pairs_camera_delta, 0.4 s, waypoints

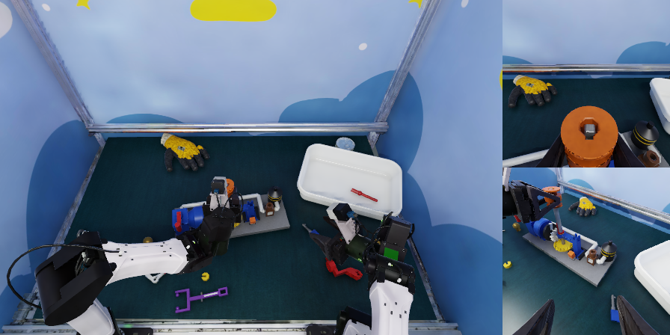R 185 160 755, -66 -27 71, 71 -55 45, 59. L -71 69 834, 8 -67 74, 100 4 -7, 44. Camera 883, 0 -64 -77

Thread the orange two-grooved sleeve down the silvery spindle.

R: position x=-1 y=+1 z=+0 rotation rx=-0.7 ry=-0.1 rz=+0.5 grip=+1 | L: position x=+0 y=+18 z=+24 rotation rx=-1.0 ry=-1.5 rz=+0.5 grip=-44
